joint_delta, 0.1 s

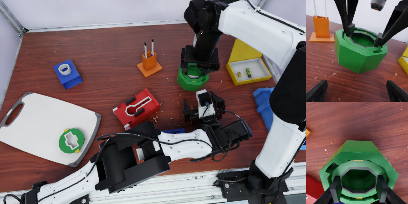R joints 18 114 99 -72 1 30, 374 -177 105, 4 1 -100, -19 -98 -2, 68. L joints -76 148 106 -7 -76 -62, 288 -184 52, 98 7 -18, 11 -97 24, 94. Camera 10 11 617, 44 -5 -90, -9 -100 0

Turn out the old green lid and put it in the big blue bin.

R506519479507493517490 L500500500500500500501
